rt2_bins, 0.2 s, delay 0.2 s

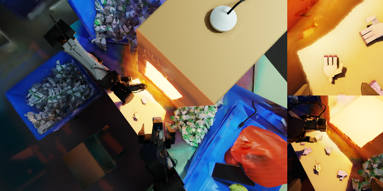R 73 -129 294, 40 58 -71, 83 -56 0, 92. L 82 88 54, 28 -19 -94, -57 -82 -1, 68. Camera 79 -42 974, 4 6 -100, 80 -60 0

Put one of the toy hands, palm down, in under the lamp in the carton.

0 128 128 128 127 128 128 0 131 127 125 128 128 128 69
